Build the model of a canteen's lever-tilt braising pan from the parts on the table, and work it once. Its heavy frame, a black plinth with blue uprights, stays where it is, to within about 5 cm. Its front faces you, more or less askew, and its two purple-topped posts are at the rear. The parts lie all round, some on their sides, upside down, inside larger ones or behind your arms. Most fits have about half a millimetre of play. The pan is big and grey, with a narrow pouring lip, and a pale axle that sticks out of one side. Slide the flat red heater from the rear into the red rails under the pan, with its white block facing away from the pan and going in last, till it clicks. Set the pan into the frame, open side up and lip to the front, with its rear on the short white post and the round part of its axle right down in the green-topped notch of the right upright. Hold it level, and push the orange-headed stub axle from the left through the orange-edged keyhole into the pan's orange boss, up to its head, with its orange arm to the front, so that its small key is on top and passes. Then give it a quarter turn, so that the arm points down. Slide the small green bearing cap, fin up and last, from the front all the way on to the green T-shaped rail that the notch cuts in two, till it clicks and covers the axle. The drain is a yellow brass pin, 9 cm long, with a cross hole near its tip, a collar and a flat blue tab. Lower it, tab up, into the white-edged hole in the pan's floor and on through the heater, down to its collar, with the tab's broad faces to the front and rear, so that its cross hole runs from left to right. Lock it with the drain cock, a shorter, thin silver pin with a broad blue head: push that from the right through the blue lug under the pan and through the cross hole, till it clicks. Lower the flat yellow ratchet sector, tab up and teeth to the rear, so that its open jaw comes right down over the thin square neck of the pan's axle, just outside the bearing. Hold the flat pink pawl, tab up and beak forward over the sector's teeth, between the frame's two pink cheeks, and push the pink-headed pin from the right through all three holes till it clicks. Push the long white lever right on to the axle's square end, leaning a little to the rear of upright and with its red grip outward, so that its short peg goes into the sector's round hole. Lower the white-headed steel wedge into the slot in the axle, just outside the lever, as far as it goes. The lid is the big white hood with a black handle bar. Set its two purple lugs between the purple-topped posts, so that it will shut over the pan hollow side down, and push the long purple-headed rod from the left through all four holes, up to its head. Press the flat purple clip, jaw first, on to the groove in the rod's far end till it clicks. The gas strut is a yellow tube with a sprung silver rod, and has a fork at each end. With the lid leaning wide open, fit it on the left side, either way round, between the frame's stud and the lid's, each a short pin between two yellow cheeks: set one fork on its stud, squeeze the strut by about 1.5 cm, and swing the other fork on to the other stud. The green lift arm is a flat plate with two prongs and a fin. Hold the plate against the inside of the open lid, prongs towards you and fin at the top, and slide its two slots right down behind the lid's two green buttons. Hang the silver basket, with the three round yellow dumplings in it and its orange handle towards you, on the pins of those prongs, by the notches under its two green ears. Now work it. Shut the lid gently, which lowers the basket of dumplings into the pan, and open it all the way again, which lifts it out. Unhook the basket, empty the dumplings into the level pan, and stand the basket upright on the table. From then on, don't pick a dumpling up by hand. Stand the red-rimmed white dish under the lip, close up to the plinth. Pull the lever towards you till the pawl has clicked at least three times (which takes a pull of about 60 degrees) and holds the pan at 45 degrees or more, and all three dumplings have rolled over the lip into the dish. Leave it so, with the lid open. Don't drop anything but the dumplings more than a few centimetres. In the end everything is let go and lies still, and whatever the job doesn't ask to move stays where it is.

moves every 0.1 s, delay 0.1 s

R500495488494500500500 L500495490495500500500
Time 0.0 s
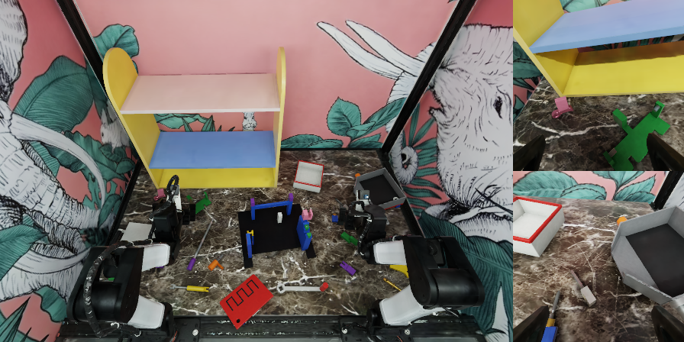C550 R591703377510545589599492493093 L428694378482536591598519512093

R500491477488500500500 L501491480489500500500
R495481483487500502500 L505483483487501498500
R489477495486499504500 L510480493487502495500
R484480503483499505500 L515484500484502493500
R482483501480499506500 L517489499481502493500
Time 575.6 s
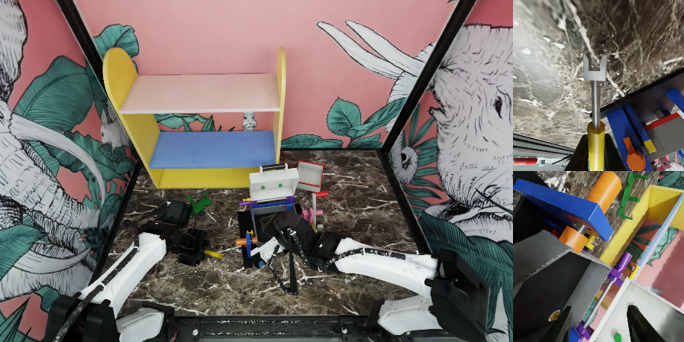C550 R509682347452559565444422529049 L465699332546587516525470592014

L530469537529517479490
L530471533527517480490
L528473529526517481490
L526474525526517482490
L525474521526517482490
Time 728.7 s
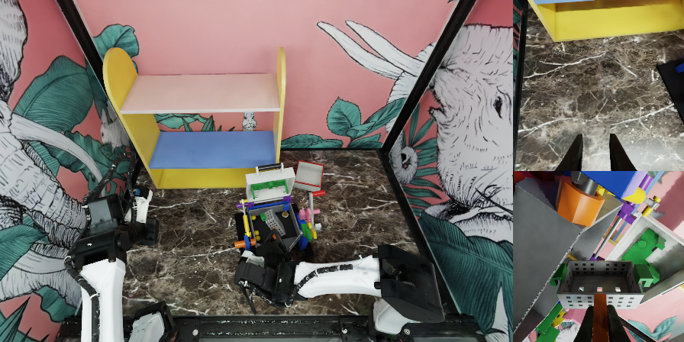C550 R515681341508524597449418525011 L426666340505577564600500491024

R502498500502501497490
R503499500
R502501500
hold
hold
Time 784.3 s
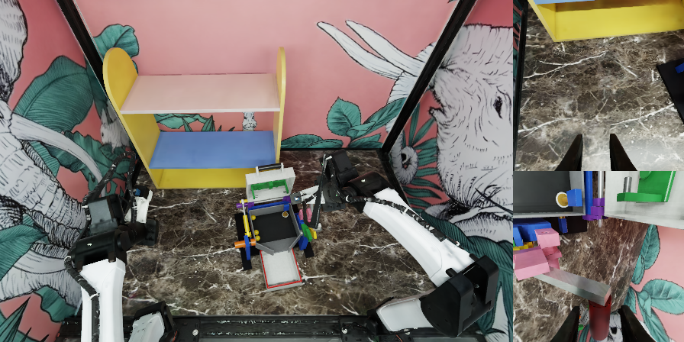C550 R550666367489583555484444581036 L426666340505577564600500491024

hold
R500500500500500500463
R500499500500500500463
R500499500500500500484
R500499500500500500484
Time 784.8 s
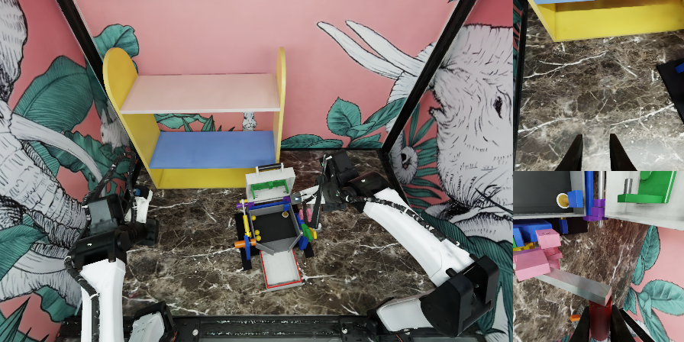C550 R550666367489583555483444581016 L426666340505577564600500491024

R500499500500500500484
hold
hold
hold
hold
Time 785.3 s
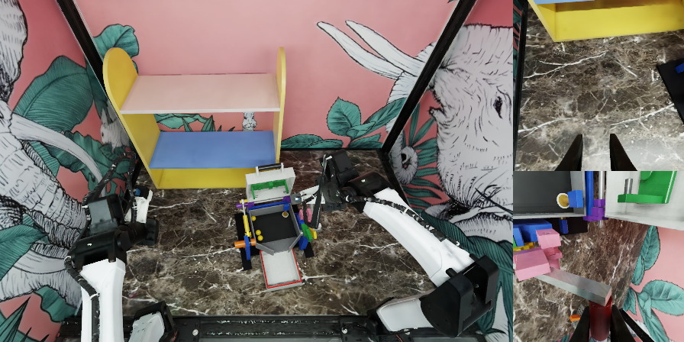C550 R550666367489583555483444581016 L426666340505577564600500491024

hold
R502497491
R504494483499501499490
R506492474
R508489466
R509490463
R509492463
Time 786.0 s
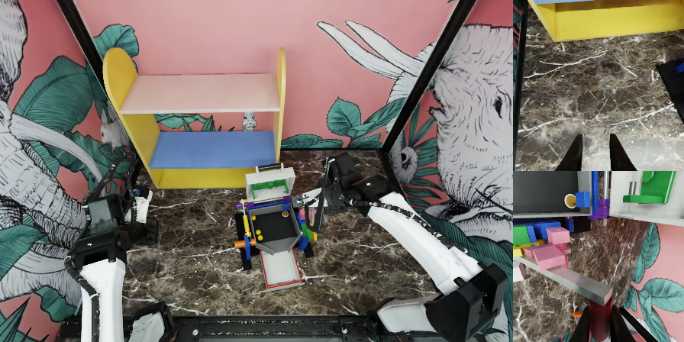C550 R551664362489583555483444581016 L426666340505577564600500491024

R508494466
R508496468
R507498472
R507499474499501500490
R507500475
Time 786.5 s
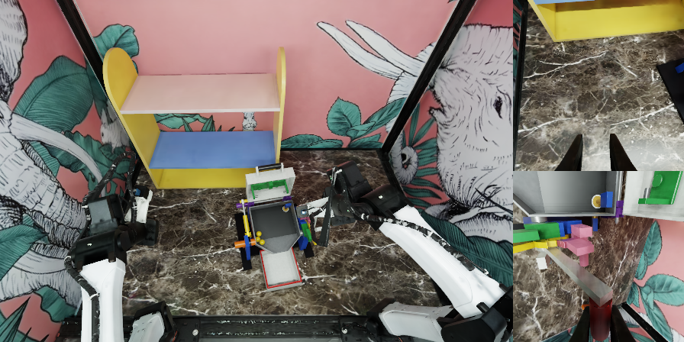C550 R553662353489583555483444581016 L426666340505577564600500491024

R506501475
R506502475
R506503476
R506504476
R506505476
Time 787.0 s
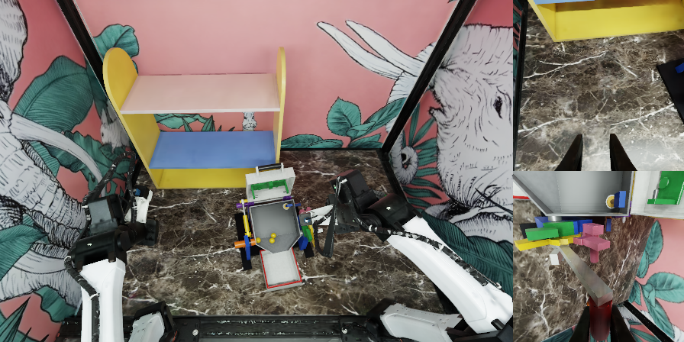C550 R554662347489582556484443580016 L426666340505577564600500491024

R506506476
R507507475
R507509474
R507510473
R506509477498502499490
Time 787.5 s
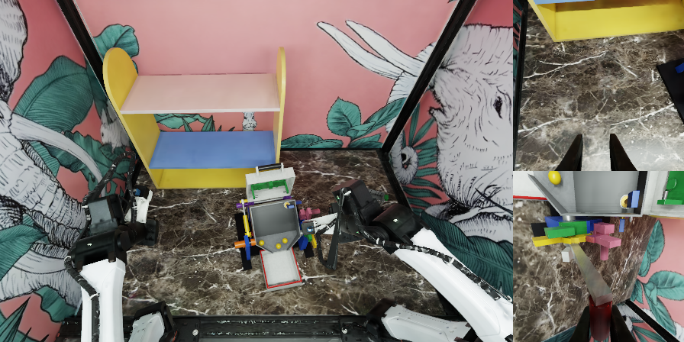C550 R555663342488581557484442580016 L426666340505577564600500491024

R506509479497501499490
R505509481
R505510481
R505510482
R505510483
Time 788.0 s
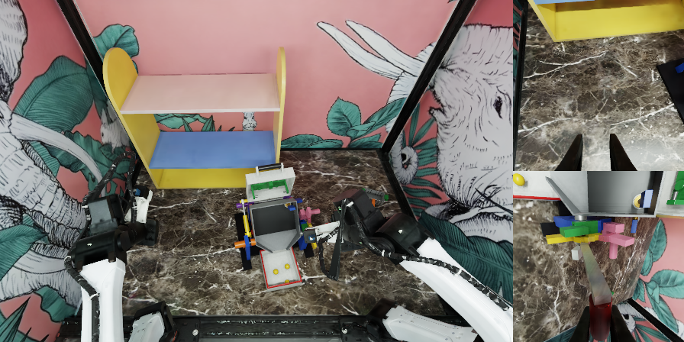C550 R556664337489581557484442580016 L426666340505577564600500491024

R504510483497500499490
R504511482497500499490
R504511483497500499490
R504509486497500499490
R503508489497500499490
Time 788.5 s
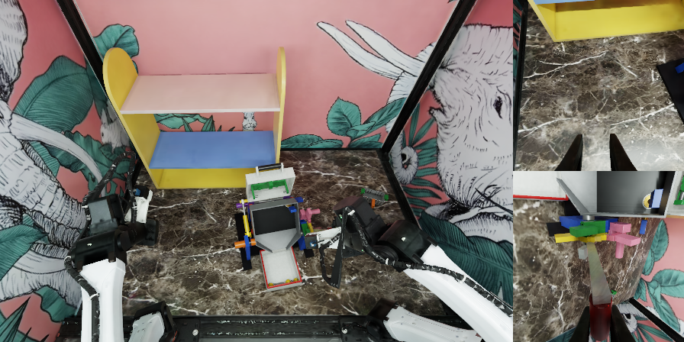C550 R556666335489581558484441579016 L426666340505577564600500491024

R503507490497500499490
R503507490497500499490
R503507490497500499490
R503506492497500499490
R502504495
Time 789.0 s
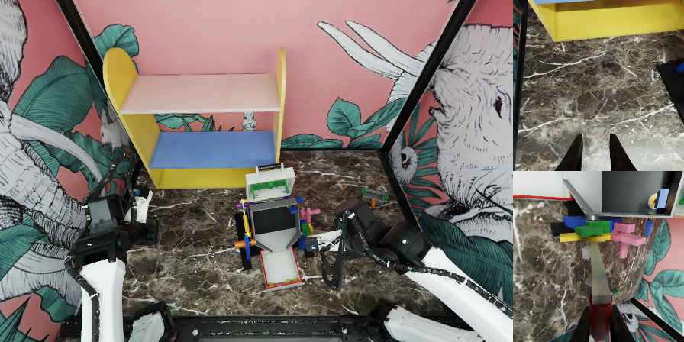C550 R557667333489582557484442580016 L426666340505577564600500491024

R501503497
R501502498
R501502499
hold
hold
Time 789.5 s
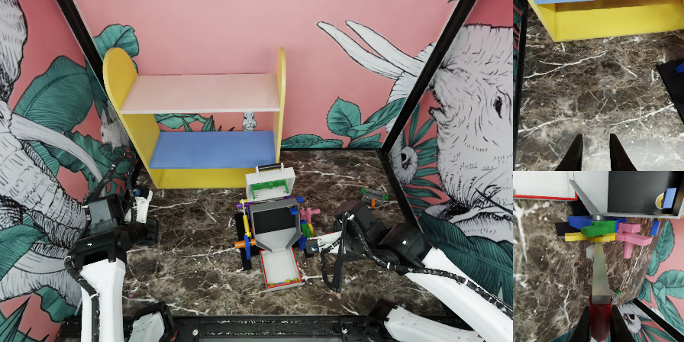C550 R557667332489582556484443581016 L426666340505577564600500491024

hold
R500498505
R498494510500499500490
R497493512
R497490514
R497489513
R497491513
R497492513
